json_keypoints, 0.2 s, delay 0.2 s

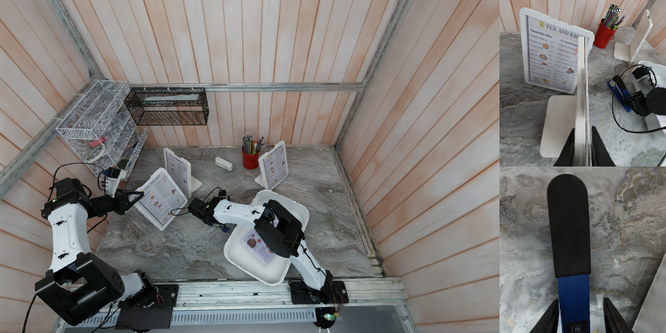R 281 37 39, 43 -14 -89, -6 -99 13, 43. L 282 336 243, 64 -57 -51, -49 -82 29, 15. Camera -119 -61 883, 63 0 -77, -2 -100 -1
{"right": {"points": [229.3, 54.3, 145.6, 283.4, 68.8, 34.8, 279.4, 5.9, 42.8]}, "left": {"points": [205.5, 404.1, 305.2, 273.9, 321.5, 248.5, 291.0, 350.0, 238.4]}}

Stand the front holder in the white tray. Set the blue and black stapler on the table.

{"right": {"points": [223.4, 52.8, 157.1, 274.1, 65.1, 44.4, 270.0, 1.8, 53.9]}, "left": {"points": [205.6, 404.2, 305.3, 277.7, 327.7, 246.4, 287.5, 344.1, 240.6]}}
